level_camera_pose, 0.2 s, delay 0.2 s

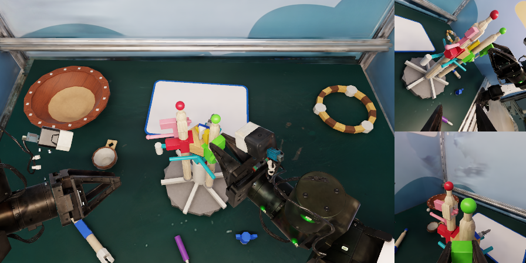R 46 428 251, -63 4 78, 77 -4 63, 21. L -148 471 202, 86 25 45, 47 -72 -51, 42. Camera 703, 1 84 54, 100 -1 0
R511607313437504578577496563021 L463618300586525545547428449042

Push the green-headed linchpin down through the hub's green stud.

R513605313438497578578499562000 L463618300586525545547428449043
